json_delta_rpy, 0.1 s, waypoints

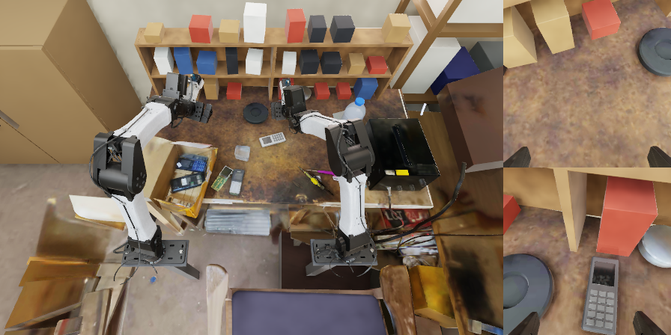R 565 -136 89, 79 14 -59, 18 -98 1, 76. L 493 187 152, 61 -24 -76, -37 -93 0, 94. Camera -162 -2 918, 47 -1 -88, -1 -100 0

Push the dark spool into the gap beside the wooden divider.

{"right": {"position": {"x": -17.2, "y": 31.9, "z": -8.5}, "rotation": {"roll": 0.5, "pitch": 0.1, "yaw": -1.4}, "grip": 0.81}, "left": {"position": {"x": 0.1, "y": -0.5, "z": 0.4}, "rotation": {"roll": 0.0, "pitch": 0.4, "yaw": -0.1}, "grip": 1.00}}
